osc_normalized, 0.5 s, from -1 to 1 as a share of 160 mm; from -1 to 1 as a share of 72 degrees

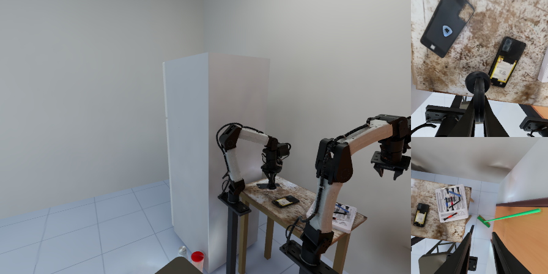R 338 -303 311, 45 5 -89, 16 -99 2, 35. L 226 163 118, 13 -2 -99, 23 -97 5, 11. Camera -649 -558 648, 49 84 -24, 86 -51 0

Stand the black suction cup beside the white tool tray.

[0.073, -0.023, 0.005, 0.000, 0.004, 0.045, 0.52, -0.003, -0.830, 0.000, 0.029, 0.014, -0.502, 0.87]
